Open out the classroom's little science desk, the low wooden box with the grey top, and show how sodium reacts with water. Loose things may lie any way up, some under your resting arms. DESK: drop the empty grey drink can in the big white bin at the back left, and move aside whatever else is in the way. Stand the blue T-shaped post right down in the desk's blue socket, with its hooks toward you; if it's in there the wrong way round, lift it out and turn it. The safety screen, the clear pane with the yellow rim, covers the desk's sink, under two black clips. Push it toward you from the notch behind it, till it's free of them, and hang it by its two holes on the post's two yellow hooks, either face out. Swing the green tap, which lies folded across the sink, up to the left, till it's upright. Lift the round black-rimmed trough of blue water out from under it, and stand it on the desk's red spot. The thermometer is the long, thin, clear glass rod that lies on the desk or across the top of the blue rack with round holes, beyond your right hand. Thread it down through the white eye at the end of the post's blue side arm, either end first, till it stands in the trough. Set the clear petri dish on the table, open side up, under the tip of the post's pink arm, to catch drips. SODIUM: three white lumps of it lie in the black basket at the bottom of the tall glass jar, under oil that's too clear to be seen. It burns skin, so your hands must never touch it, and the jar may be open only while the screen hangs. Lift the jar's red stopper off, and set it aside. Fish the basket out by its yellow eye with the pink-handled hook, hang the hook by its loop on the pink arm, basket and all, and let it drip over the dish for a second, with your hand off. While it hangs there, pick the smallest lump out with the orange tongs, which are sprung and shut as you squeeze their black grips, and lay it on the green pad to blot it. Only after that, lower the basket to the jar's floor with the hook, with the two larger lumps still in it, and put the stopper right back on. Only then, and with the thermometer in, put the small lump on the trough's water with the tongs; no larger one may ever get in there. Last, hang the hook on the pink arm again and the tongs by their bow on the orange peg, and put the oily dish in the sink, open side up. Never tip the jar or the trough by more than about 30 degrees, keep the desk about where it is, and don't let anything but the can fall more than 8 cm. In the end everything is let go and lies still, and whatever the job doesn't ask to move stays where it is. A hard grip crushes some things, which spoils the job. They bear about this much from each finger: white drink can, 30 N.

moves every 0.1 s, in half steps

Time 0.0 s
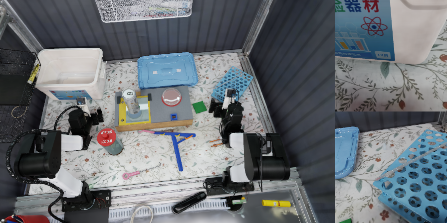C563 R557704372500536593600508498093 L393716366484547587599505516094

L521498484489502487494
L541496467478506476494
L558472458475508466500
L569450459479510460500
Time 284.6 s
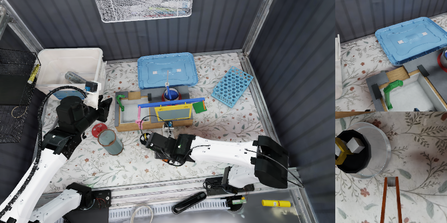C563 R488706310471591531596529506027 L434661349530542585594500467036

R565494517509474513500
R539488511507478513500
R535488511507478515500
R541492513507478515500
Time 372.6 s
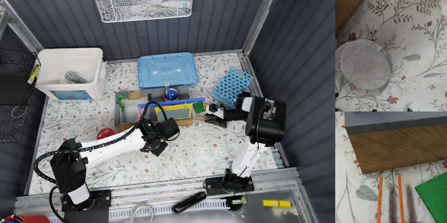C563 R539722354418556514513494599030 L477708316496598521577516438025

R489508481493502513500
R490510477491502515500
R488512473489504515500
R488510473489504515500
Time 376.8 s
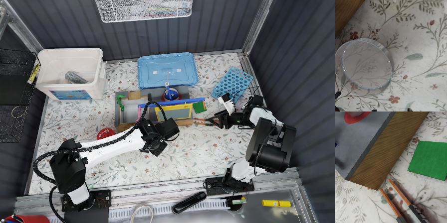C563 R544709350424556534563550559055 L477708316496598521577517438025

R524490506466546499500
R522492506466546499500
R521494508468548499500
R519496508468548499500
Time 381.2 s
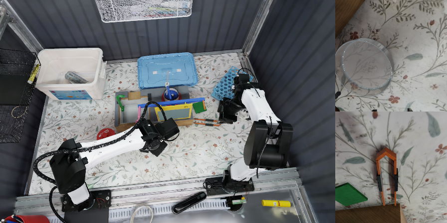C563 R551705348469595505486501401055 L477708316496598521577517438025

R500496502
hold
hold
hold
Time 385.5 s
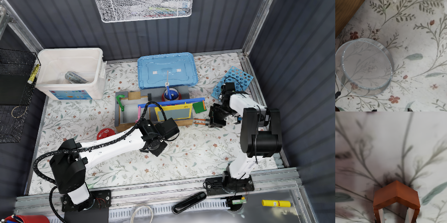C563 R544724351469595505487501401055 L477708316496598521577517438025

R497512490
R497510492
R496506496
R498502500500500498495
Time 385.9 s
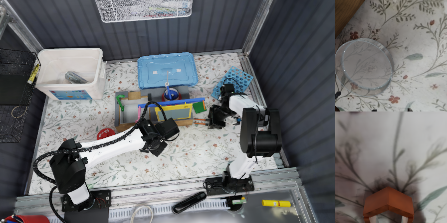C563 R543726350469595504488500401055 L477708316496598521577517438025

R500502500500500500495
R502502498500500500492
R502502498500500498492
R502500498500500498492
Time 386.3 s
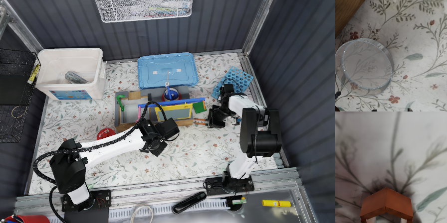C563 R543726349469595504488500401044 L477708316496598521577517438025

R502498500500500500492
R502498502500500500492
R502498502500500500492
R502498502500500498492
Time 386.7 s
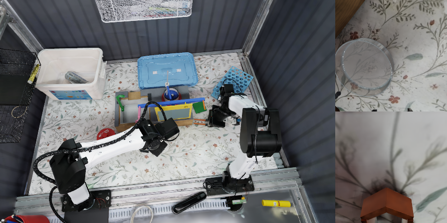C563 R543726349469595504488500401032 L477708316496598521577517438025

R502498502500500500492
R502498502500500500492
R502498502500500500492
R502498502500500500492
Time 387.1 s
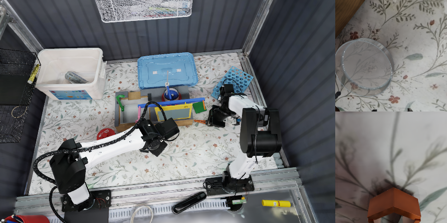C563 R543726349469595504488500401025 L477708316496598521577517438025

R500498502500500500492
R500498502502500500495
R500498504502500500495
R502498504502500500506
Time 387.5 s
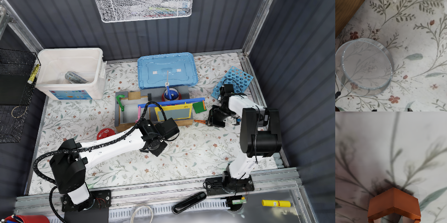C563 R543726349469595504488500401025 L477708316496598521577517438025

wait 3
R501476490496498498500
R504456478490498497500
R517432483499494492500
R531416488509492487500
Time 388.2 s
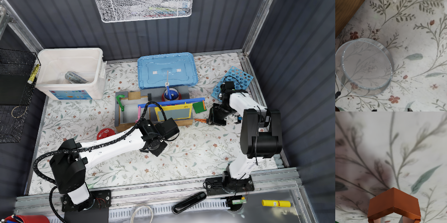C563 R544720349470595503489499401025 L477708316496598521577517438025

R533420485520484482500
R534434481524480476500
R522456474524474472500
R510474471525470468500
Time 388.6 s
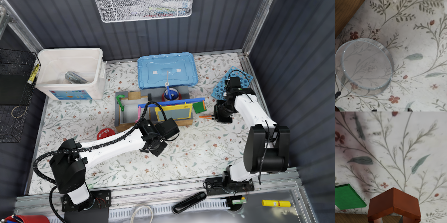C563 R548709348480597513499513401025 L477708316496598521577517438025

R501488468525468466500
R496490474527466466500
R501484484531468466500
R503482490535468467500
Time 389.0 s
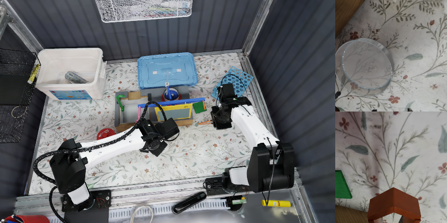C563 R546707342491597522519523405025 L477708316496598521577517438025

R503480492535468465500
R502480494537468465500
R502480496537468465500
R504480498537470465500
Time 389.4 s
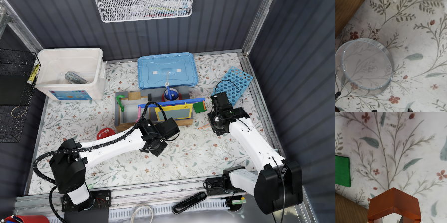C563 R545704339500594535540532414025 L477708316496598521577517438025

R504478498537470465500
R502476500539470465500
R502474500539470465500
R502472502539470465500
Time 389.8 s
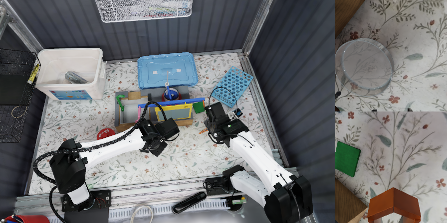C563 R543702336506587550560537429025 L477708316496598521577517438025

R502472502541472465500
R502472502541472467500
R502470502541472465500
R504464504543472465500
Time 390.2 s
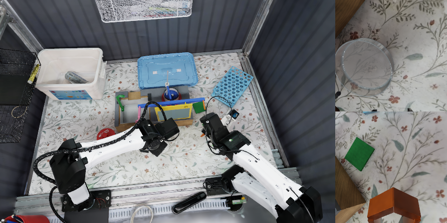C563 R542699333508577564578536448025 L477708316496598521577517438025

R500466502543474465500
R500466500541474467500
R496462504541474467500
R496458506541476467500
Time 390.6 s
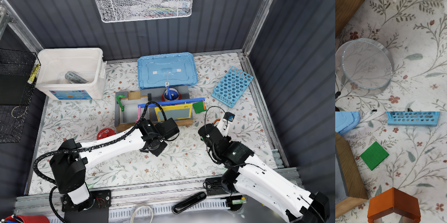C563 R540695331505564577590530469025 L477708316496598521577517438025

R489454509543474467500
R485448511543474467500
R479440514545474467500
R472432518545474467500
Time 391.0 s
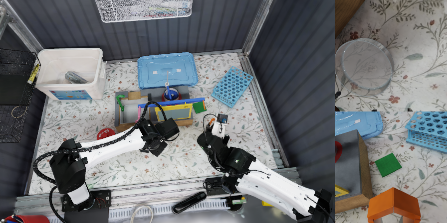C563 R537690330499551586598516491025 L477708316496598521577517438025

R468426520545476469500
R464422521542476471500
R470436518536482481500
R479450512527488490500
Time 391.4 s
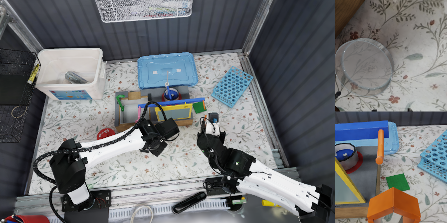C563 R532682332493538592600500507025 L477708316496598521577517438025

R487466509520494498500
R494476505516498503500
R498482506511502507500
R500484504511502509500
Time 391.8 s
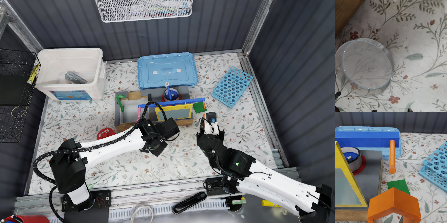C563 R531681333491535593599496511025 L477708316496598521577517438025

R500484504509504509500
R498484504509504511500
R498486504509504509500
R498488504507502509500
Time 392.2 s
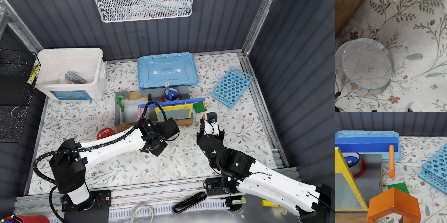C563 R530680333492532594600498510025 L477708316496598521577517438025

R500492502504502506500
R500492502
hold
hold
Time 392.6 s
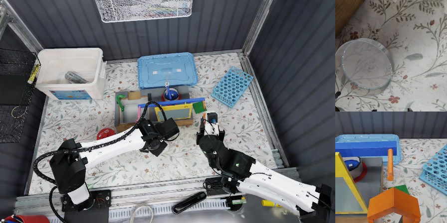C563 R530679333491531595600500509025 L477708316496598521577517438025

hold
R489492513502494502500
R478486526504488504500
R475488536504488504500
R473494538502486502500
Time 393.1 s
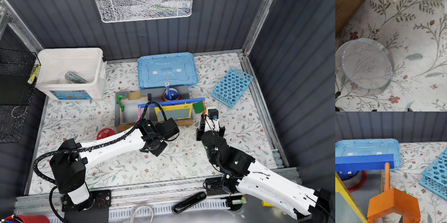C563 R530677337492529595600501508025 L477708316496598521577517438025

R473498538500486500500
R475498538500488500500
R481500535500490500500
R486500529500492500500
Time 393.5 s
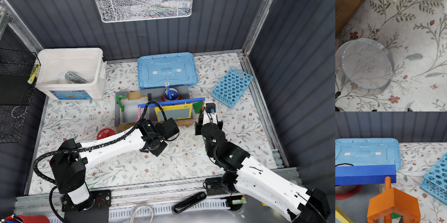C563 R530679343492531595600499508025 L477708316496598521577517438025

R488496525500494502500
R487494515500494502500
R485492509502492502500
R486486505504492504500
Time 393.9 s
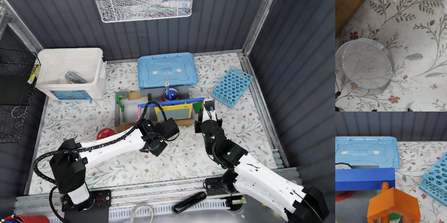C563 R530680345493532595600498508025 L477708316496598521577517438025

R486488505505494506500
R486494505505494506500
R488504503502494504500
R490516501500494502500
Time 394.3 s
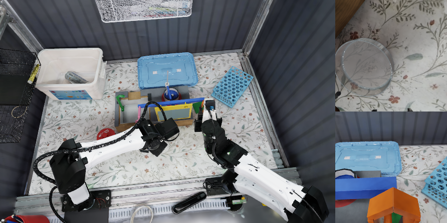C563 R529678346492529595600501508025 L477708316496598521577517438025

R492524499498494500500
R492524499496494500500
R492516499498494500500
R490508499498494500500
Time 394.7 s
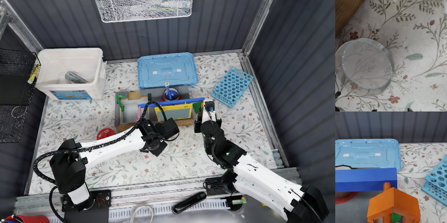C563 R530680346492530595600500508025 L477708316496598521577517438025

R492508499498494500500
R492508499498494500500
R492508499498494500500
R492508499
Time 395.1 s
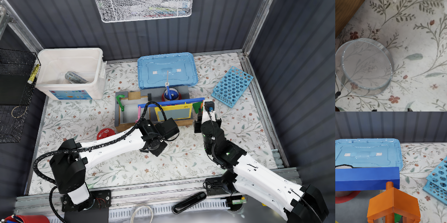C563 R529681346491530595600500509025 L477708316496598521577517438025

R494506500
R496504500
hold
hold
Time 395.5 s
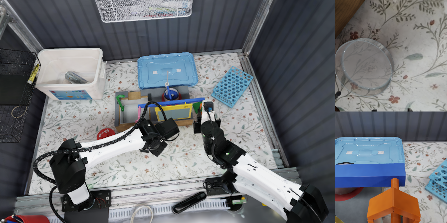C563 R528682346490531595599500511025 L477708316496598521577517438025

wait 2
R502504500500500500490
R502510500
R502508500
hold
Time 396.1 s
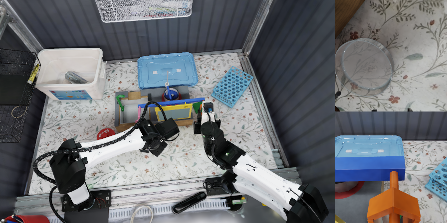C563 R529683345490531595599500511025 L477708316496598521577517438025

hold
hold
hold
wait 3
R500500500500500500526
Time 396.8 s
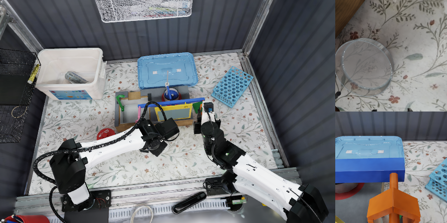C563 R529683346490531595599500511029 L477708316496598521577517438025

R500500500500500500526
R500500500500500500517
hold
hold
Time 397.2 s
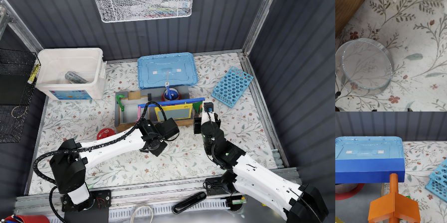C563 R529683346490530595599500511050 L477708316496598521577517438025

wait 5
R509506485496504496500 L509522513502502496500
R521510468493508493500 L518542524504502494500
R528508456493510491500 L516560525502502494500
R528502450495512494500 L510570525
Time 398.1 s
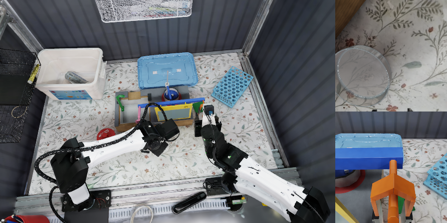C563 R529683341490531594599499511050 L478712318498597523577516438025

R527504466495512494500 L506558521
R518498471496508496500 L507546515
R512488475498506498500 L509538511500502498500
R502476472502502502500 L503538508
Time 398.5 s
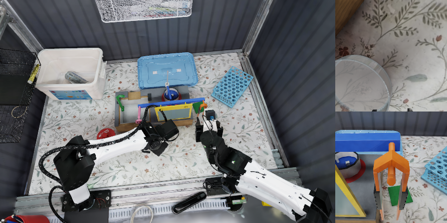C563 R530683337490533594599498511050 L478717319499597523577516438025

R502472476504502504500 L499540508
R507476485504504502500 L499534508
R513482491502506502500 L498532506496502504500
R512486497502508500500 L496534504496502504500
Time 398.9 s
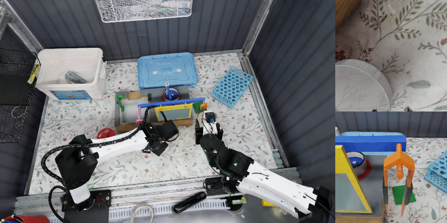C563 R529681334488531594599499513050 L478719320499597523577516438025

R510486497502506500500 L492536501496500506500
R510484499502506500500 L492538499496500506500
R510484499 L492534499496500506500
R508486499 L494530502
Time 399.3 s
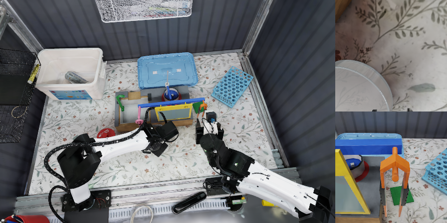C563 R530680334490531595599499511050 L477722320497597522577517438025

R506492498 L496524502
L496522502
L496520502
L496520502
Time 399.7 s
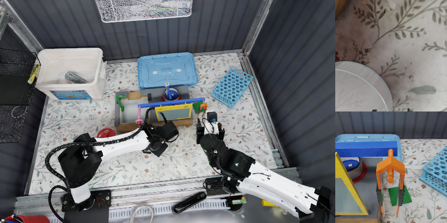C563 R530679334491531595599499510050 L477723320496597522577517438025

L494518502
L496510500
hold
hold
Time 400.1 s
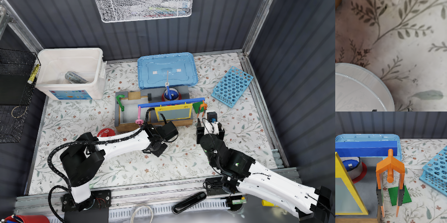C563 R530679334491531595600499510050 L477725320495598521576517438025

hold
L502500500498500500476
L502500500498500500476
L502500500500500500491
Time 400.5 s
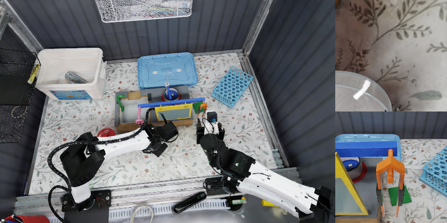C563 R530679334491531595600499510050 L477725320496598521576517438003

hold
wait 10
L495484492500494500498
L489468483498490500498
L481466458500478498498
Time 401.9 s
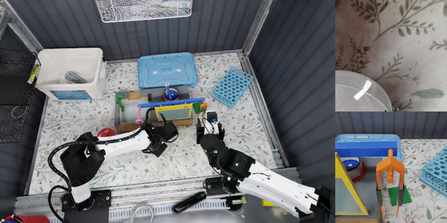C563 R530679334491531595600499510050 L476725319494598520578517439003

L477464438502470496498
L468458421502466494498
L454454418502464496498
L451460438502466498498
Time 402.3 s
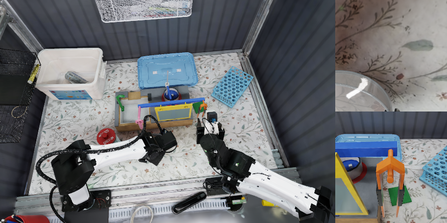C563 R530679334491531595600499510050 L472721308492598518585516449003

L445456441502468500498
L441452441502470504498
L433444434502472506498
L442452447502478504498
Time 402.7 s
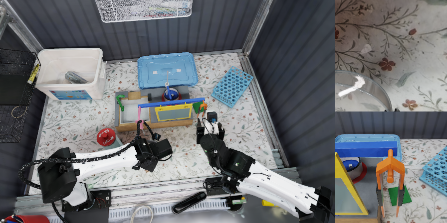C563 R530679334491531595600499510050 L467715299490598517590516460003

L426436446501472508498
L408420440501468510498
L400394448501462510498
L395378461501460508498
